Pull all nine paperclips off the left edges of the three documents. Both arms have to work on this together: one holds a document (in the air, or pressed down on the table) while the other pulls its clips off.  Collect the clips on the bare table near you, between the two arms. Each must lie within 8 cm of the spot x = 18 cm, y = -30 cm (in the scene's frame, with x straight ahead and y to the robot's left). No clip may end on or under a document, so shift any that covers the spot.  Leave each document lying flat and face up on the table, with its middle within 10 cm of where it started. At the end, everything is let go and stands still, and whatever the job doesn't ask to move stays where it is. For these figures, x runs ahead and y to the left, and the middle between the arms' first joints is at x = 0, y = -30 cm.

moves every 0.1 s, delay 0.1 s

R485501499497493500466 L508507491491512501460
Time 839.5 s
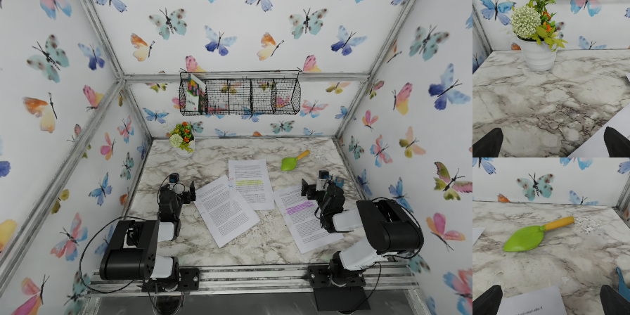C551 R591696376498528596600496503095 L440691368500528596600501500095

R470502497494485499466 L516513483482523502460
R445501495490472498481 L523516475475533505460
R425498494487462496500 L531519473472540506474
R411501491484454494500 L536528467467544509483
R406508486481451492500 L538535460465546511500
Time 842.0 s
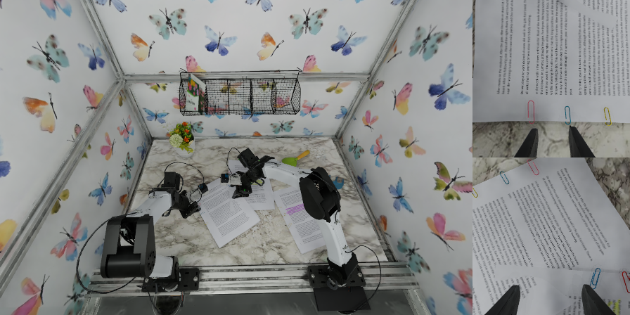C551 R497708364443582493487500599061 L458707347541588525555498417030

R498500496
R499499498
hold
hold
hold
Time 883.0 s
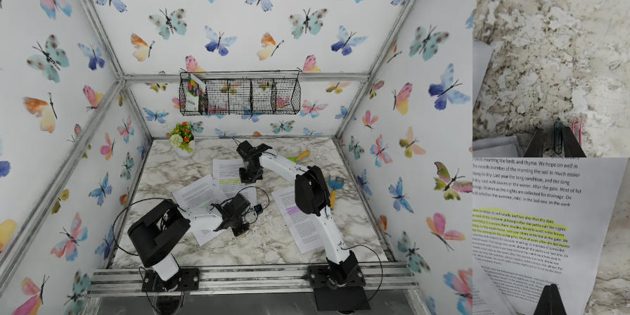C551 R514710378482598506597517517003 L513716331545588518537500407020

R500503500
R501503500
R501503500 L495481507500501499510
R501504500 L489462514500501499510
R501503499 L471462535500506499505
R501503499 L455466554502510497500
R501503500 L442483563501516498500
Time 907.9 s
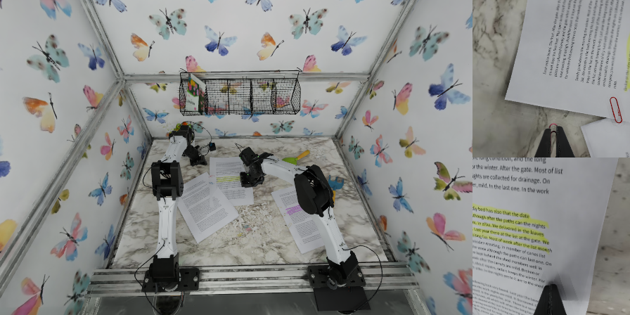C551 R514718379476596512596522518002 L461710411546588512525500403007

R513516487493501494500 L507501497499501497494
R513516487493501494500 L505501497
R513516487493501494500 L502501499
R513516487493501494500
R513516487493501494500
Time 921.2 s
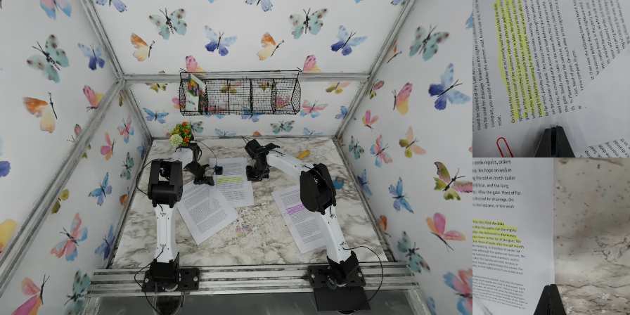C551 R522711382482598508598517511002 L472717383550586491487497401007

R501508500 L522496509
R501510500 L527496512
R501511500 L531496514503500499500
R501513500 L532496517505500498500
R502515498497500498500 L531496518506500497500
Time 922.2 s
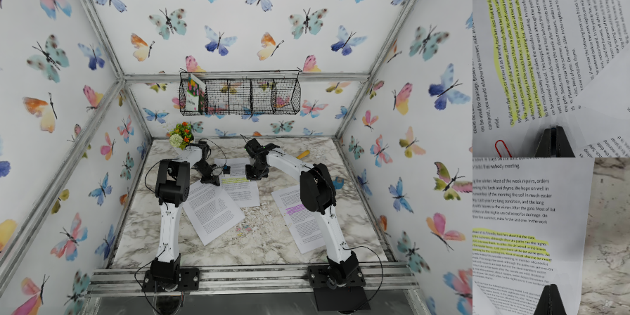C551 R521713383480597511598518511002 L479717383546588486487491401007

R507538492496500498500 L516496518508500496500
R506531494497500498500 L516496518508500496500
R505527495497500498500 L516496518508500496500
R504521496497500498500 L517496518508500496500
R504519496497500498500 L517496518508500496500
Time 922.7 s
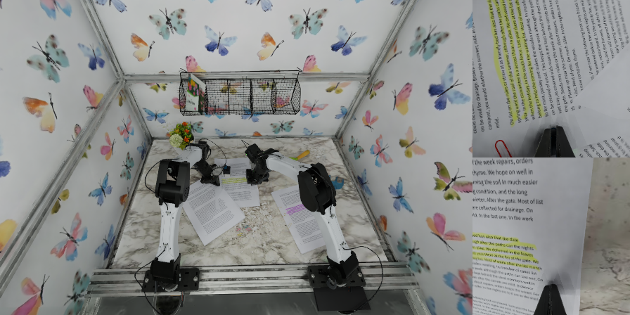C551 R521718383480597511598519511002 L479717383546588486487491401007

R505520494496500497500 L517496518508500496500
R505520494496500497500 L516496518508500496500
R506519494496500497500 L516496518508500496500
R505517494496500498500 L517496518508500496500
R504516495496500498500 L517496518508500496500
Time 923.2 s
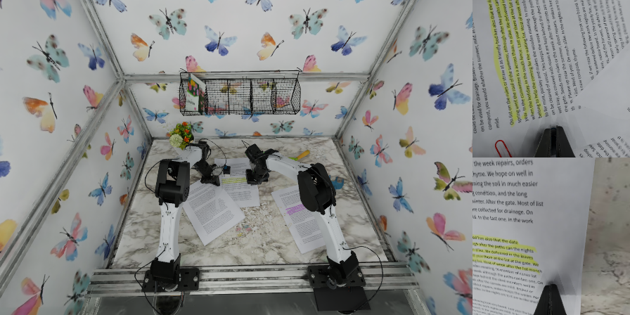C551 R522718382480597511598519511002 L479717383546588486487491401007

R504516494496500498500 L516496518508500496500
R504515495497500497500 L516496518508500496500
R504515495497500497500 L516496518508500496500
R504515495497500497500 L517496518508500496500
R504515495497500497500 L517496518508500496500
R504515495497500497500 L517496518508500496500
R504515495497500497500 L517496518508500496500
R504515495497500497500 L516496518508500496500
R504515495497500497500 L516496518508500496500
R504515495497500497500 L517496518508500496500
R500500500500500500500 L500500500500500500500
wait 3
R501504498
R503508497
R504511495
R505514494
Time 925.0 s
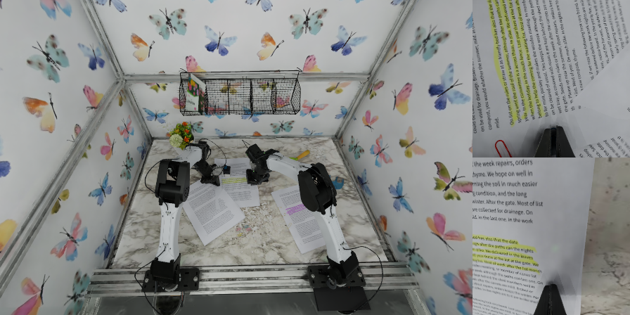C551 R522719382478597511597521511002 L479717383546588486487491401007

R505514494
R505514494498500498500
R505514494497500497500
R505514494497500497500
R505514494497500497500
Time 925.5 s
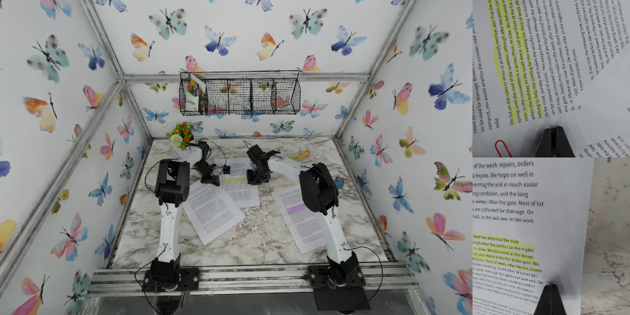C551 R522719382477596512597522511002 L479717383546588486487491401007

R505514494497500497500
R505514494497500497500
R505514494497500497500
R505514494497500497500
R505514494497500497500
R505514494497500497500
R505514494497500497500
R505514494497500497500
R505514494497500497500 L501497500
R505514494497500497500 L501495500
R505514494497500497500 L495495501
R505514494497500497500 L489495501
R505514494497500497500 L483495501
R505514494498500497500 L478494501
R505514494497500497500 L472491502
R505514494497500496500 L467487502
R507515494497500495500 L467480504501499503500
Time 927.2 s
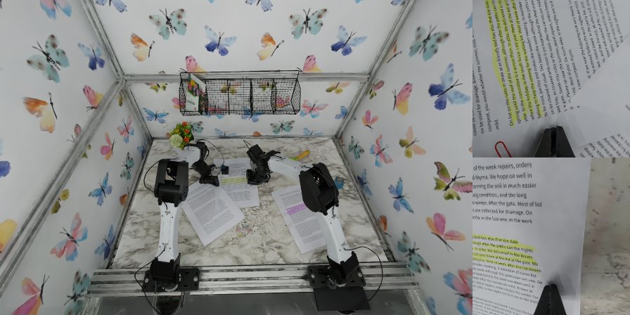C551 R520718383474596512596524512002 L477717381549585483485489402007

R510515493497500494500 L468473508503499504500
R512514494497501493500 L475474511505499504500
R515514493497501492500 L480476513506498504500
R516514493497501492500 L481480514506498504500
R516514493497502492500 L481481514507498504500
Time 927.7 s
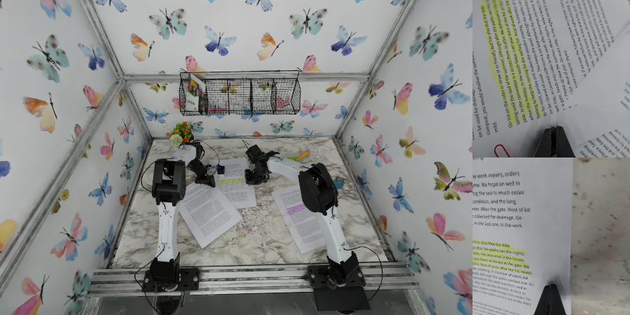C551 R518718383472595513596526513002 L474715380549585480484486402007

R516514493497502492500 L481481514507498504500
R516514493497501492500 L481482514507497504500
R516514493496502492500 L482483514507497504500
R517515493496502492500 L484485513507497503500
R519515492495502491505 L490487512507498502500
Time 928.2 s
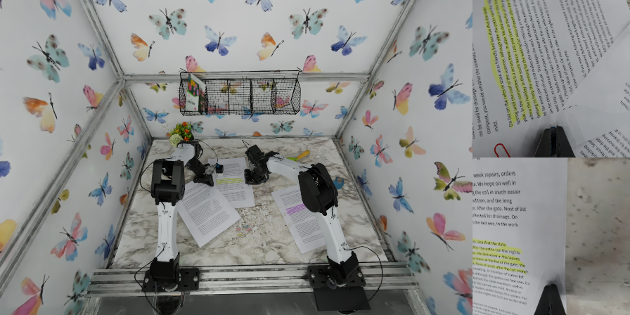C551 R517718383471595514595527514002 L471714380548586480485485402007

R520515491495502491505 L495488511507499502500
R520514491495502491505 L497488510507500502500
R520514491495502491500 L498489510506500502500
R520514491495502491500 L498490510506500501500
R520514491495502491500 L498493509506500501500
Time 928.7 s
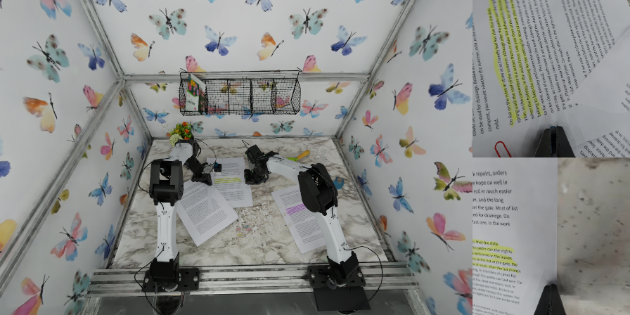C551 R517718384471595515595527514002 L470712381547586481486486402007

R520514490495502491500 L499495509505500501500
R520514490495502491500 L499495509505500501500
R520514490495502491500 L500497508504500500500
R519513490494502491500 L506498505503500497500
R519513490494502491500 L519498502502502494500
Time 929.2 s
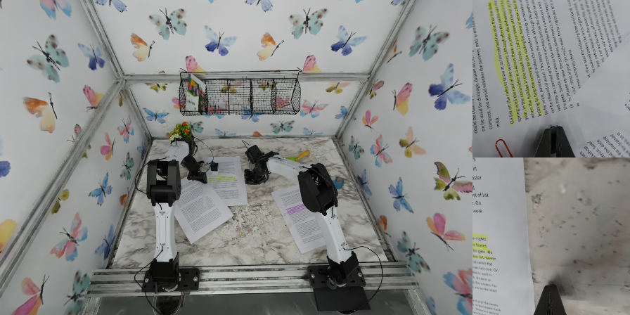C551 R517719384471595515595527514002 L462711383540590486490489401007

R520513490495502491500 L524498500501503493500
R519513490495502491500 L522498498500502493500
R519513490494502491500 L516498498499501493500
R520513490494502491500 L509498498499499494500
R520513490495502491500 L505499498498499496500
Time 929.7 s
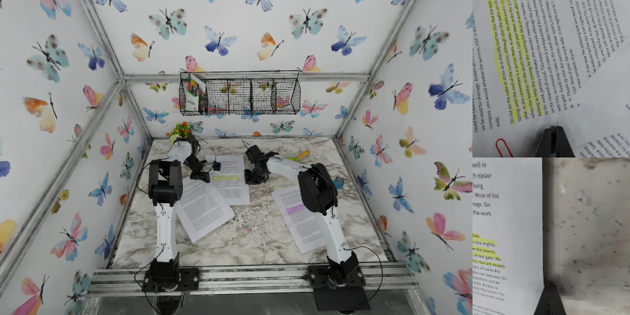C551 R517719384471595515595527514002 L467711384543589486486492401007

R519513490495502491500 L504500497498499497500
R519513490494502491500 L503500498498499497500
R519513490494502491500 L503500498498499497500
R519513490495502491500 L503500498
R519513490495502491500 L502501497
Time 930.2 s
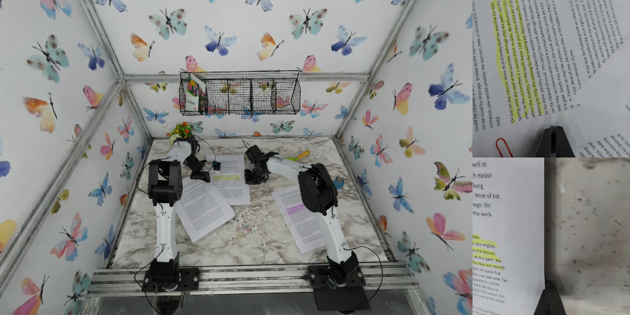C551 R517719384471595515595527514002 L468710384545588487487492401007

R519513490494502491500 L501501498
R519513490495502492500 L501502498
R519513490495502492500 L501502498
R519513490494502491500 L500502498
R519513490494502491500 L500502498
R519513490494502491500 L500502499
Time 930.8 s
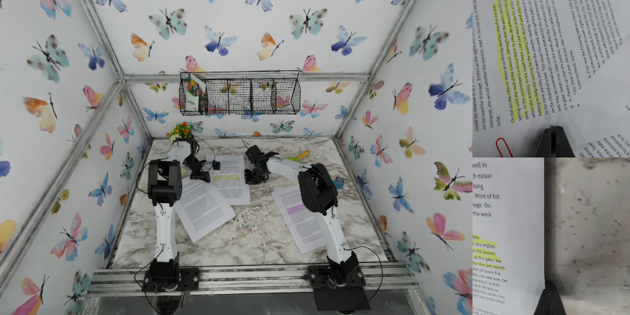C551 R518719384472595515595527514002 L468710383546588486487491401007

R519513490495502492500 L500502499
R519513490495502492500 L500502499
R518513490494502492500
R518513490494502492500
R518513490494502492500
R510506495494502492500
R501498499495502492500
R501491499495502492500
R503484498497501494500
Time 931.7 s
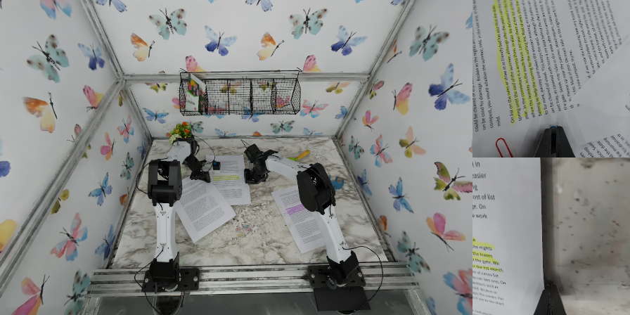C551 R518719384476596511597523512002 L468710383546588486487491401007

R504474498499502496500 L508504502501500500500
R502464498 L515506504502500500500
R498454500 L522509508504500501500
R493446504503500503500 L525511512506500501500
R489450504503516504540 L527512515507499500500
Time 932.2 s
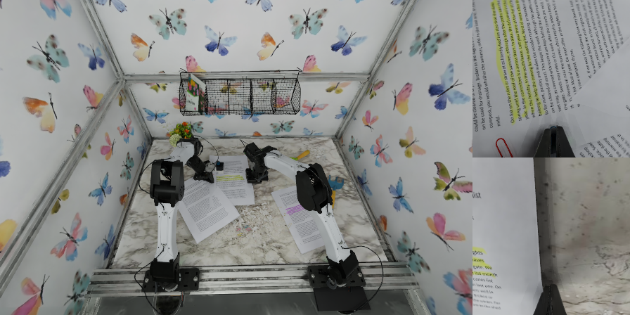C551 R525715382488599506599511509003 L474711383547587486486492401007

R485458501503531504540 L530514516507499499500
R477466498503543506539 L530514514506500498500
R468467498504549508519 L532513512505501497500
R461467500505552511511 L530513510504501497500
R457468501506554513500 L530513509504502496500
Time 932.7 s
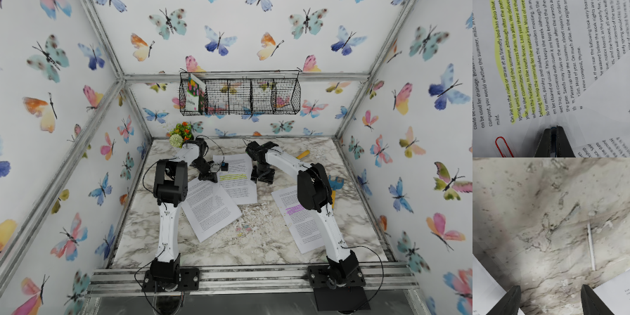C551 R531713381506600505592496462060 L479715386546588490488495401006

R468473497503555510500 L521510508503501497500
R488480496498559506500 L503508511503499500500
R499485496495560505500 L492506513503497501500
R500500500500500500500 L500500500500500500500
R500500500500500500500 L500500500
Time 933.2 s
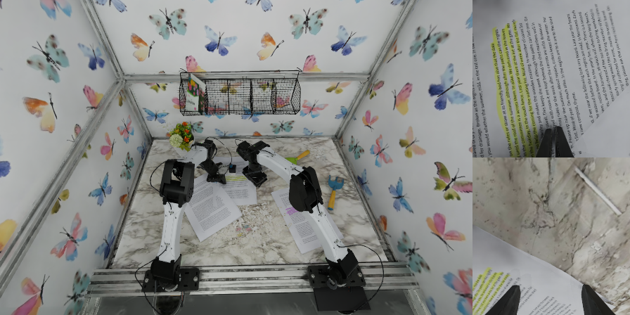C551 R525714380506600502558498418060 L487716385550586487484494401005

R496494502502495501500
R493483507505501503500 L496501503
R491477508506501504500 L495502503
R492478508506501504500 L495502504
R488454504506501504500 L492490508
R484431499505501505500 L489478512
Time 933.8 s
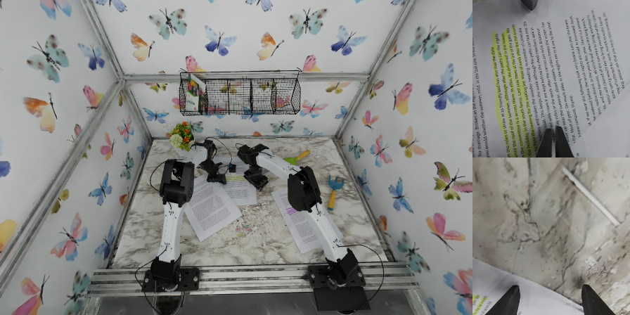C551 R526717379508600499562494422060 L488715384551585486484493402005

R465431483509500509460 L487476516502486504525
R450448460510499511460 L484482517502473506525
R437471443511499514464 L480491515500460508514
R420470451519499522485 L480485525504452510500
R422469471523501526495 L481480536508447510500
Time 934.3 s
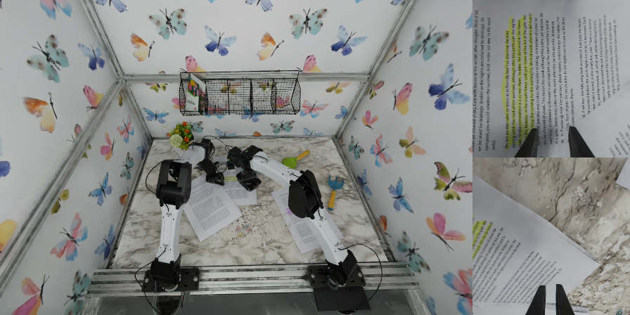C551 R511708363503600506566502424003 L484713384548588494513487402030

R429471485522503527500 L481480541509444511500
R446479498518505522500 L481484540507442510500
R461487505513505517500 L480486539506441510500
R472489509510504514500 L481487536504441510500
R478492509508503511500 L479485535504441509500
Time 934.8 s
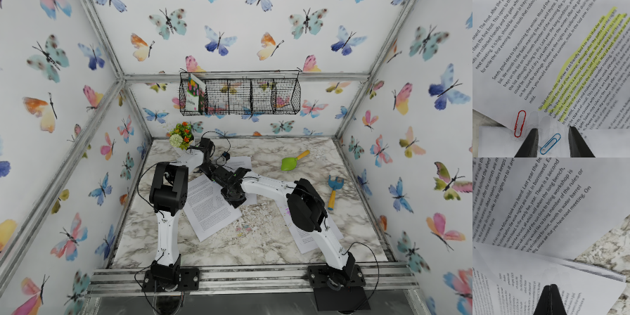C551 R495712356488597520563523425003 L477712391530594517571491430030

R483494507506502509500 L477484535504440509500
R485494506505501508500 L477484536504440508500
R488496503504500506500 L476489533501440507500
R491499501504500505500 L475500526497440506500
R493501499503500505500 L473506520494440506500
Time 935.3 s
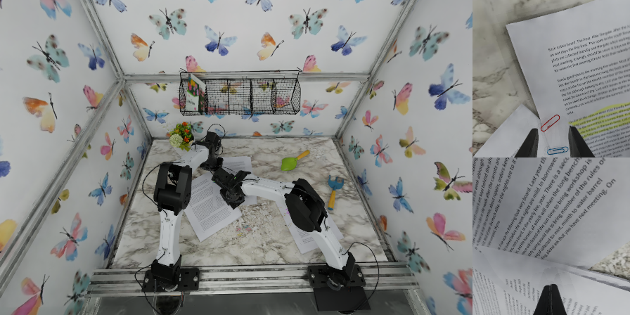C551 R494715357485596523560527425003 L473708401508596528599494490030

R494502498503500505500 L473506516494441506500
R491495500503500506500 L477502510496456506500
R490491501503500506500 L481500503499472506500
R490491501503500505500 L484499499500485506500
R490491501503500505500 L487498502502491506500
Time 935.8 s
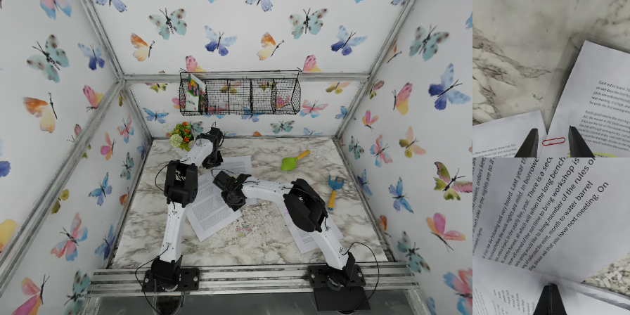C551 R495718356485596523560527425003 L469710403496598520593497536030

R490491501503500505500 L488497505503494506500
R490491501503500505500 L489497507503496506500
R490490501503500505500 L491497507503497505500
R490491501503499505500 L494498506503499504500
R490491501503499505500 L497500504502500502500
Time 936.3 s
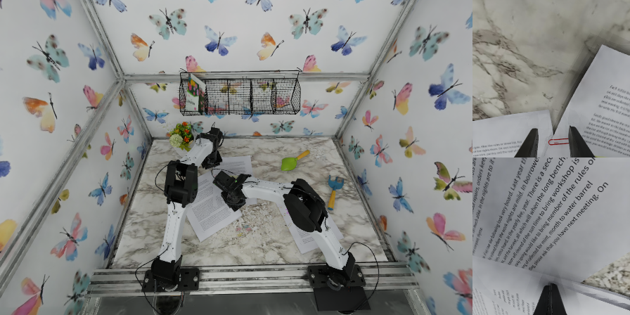C551 R495718356485596523560527425003 L467709404491597521591500541030

R490491501503499505500 L498501503
R490491501503500505500 L500501502
R490491501503500505500 L501502502
R490491501503499505500 L502502501
R490491501503499505500 L501502500
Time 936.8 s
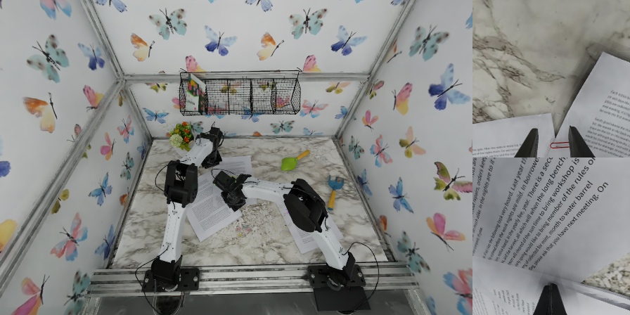C551 R495718356485596523560527425003 L466709404490597522591501541030

R490491501502499505500 L501502499
R490491501502500505500 L500502499
R490491501502500505500 L500502498
R490491501502499505500 L501502498
R490491501502499505500 L501502498
R490491501502499505500 L501502498
R490491501502500505500
R490491501502500505500
R490491501502499505500
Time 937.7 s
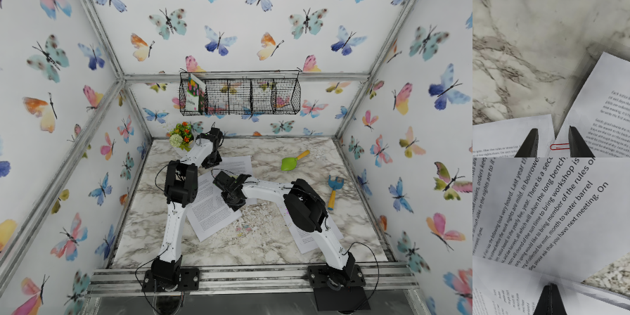C551 R495718356485596523560527425003 L466709404489597522592501540030

R490491501502499505500
R490491501502499505500
R490491501502500505500 L501504502500500499470
R490491501502500505500 L501510504499500499470
R490491501502499505500 L502515506499500499489
R490491501502499505500 L502517507
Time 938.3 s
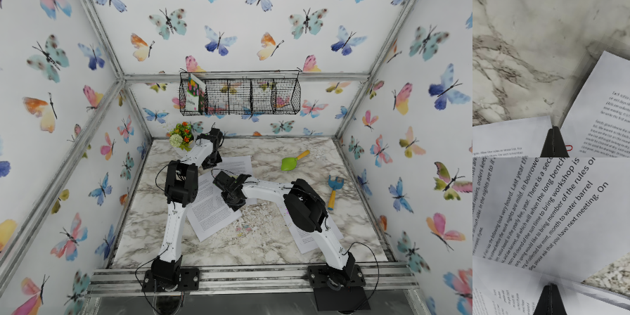C551 R495718356485596523560527425003 L467713404490597520592501540000

R490491501502499505500 L502510509501501499500
R490491501502500505500 L502503510
R490491501502500505500 L502499510503500498500
R490491501502499505500 L502498509503500498500
R490491501502499505500 L501500508
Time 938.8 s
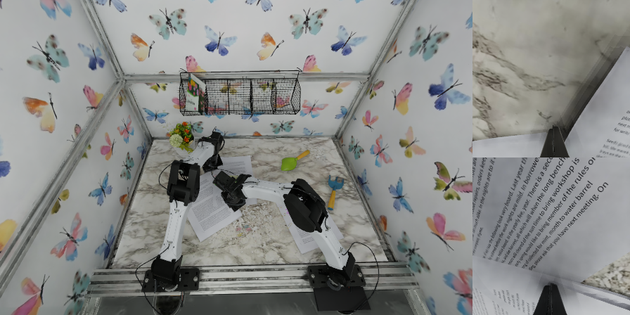C551 R495718356485596523560527425003 L467718405491598518592501539000

R490491501502499505500 L500501507
R490491501502500505500 L501503504
R490491501502500505500 L501504502
R490491501502499505500 L501505497
R490491501502499505500 L502505493
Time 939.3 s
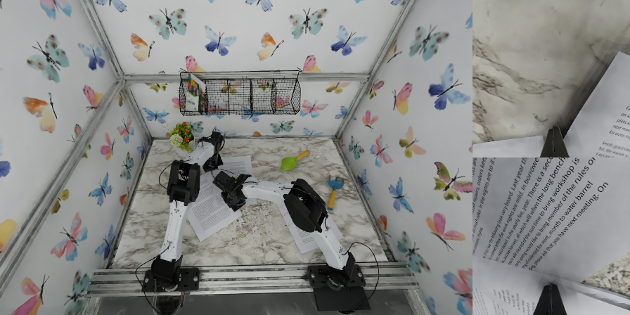C551 R495718356485596523560527425003 L468718405491598520592500539000

R490491501502499505500 L503506490
R490491501502500505500 L503506487
R490491501502500505500 L503506484
R490491501502499505500 L504507482497499501500
R490491501502499505500 L504507482496499501500
